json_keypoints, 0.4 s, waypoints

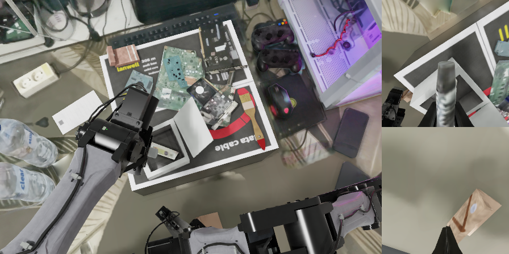R 21 73 92, 1 4 -100, 51 -86 -3, 0. L 258 129 303, 16 -3 -99, 84 -51 16, 22. Camera 81 56 1038, 25 -7 -97, -28 -96 0
{"right": {"points": [20.2, 68.8, 211.9, 15.9, 81.9, 92.3, 26.0, 64.7, 91.7]}, "left": {"points": [238.6, 133.1, 421.7, 275.6, 118.2, 306.6, 240.2, 139.7, 300.1]}}

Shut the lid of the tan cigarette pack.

{"right": {"points": [20.4, 68.8, 212.0, 16.0, 81.9, 92.4, 26.2, 64.7, 91.8]}, "left": {"points": [226.8, 79.7, 426.1, 264.3, 68.3, 311.5, 239.0, 86.6, 305.8]}}
